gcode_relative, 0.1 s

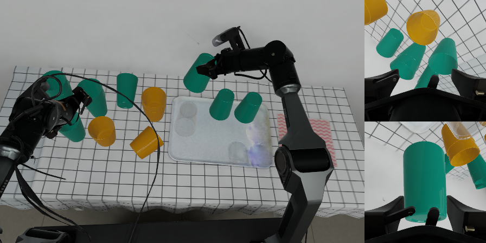R 507 -92 248, 36 66 -66, -75 63 22, 64. L 336 292 200, 49 8 -87, -67 67 -32, 99. Camera 5 10 838, 45 -5 -89, 4 -100 8

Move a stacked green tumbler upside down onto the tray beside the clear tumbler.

T1 G91 G1 X-2.9 Y2.1 Z-8.7 A-2.9 B-1.1 C2.3 S22.8
T2 G91 G1 X0.0 Y6.6 Z-4.7 A3.3 B1.0 C-0.2 S99.5
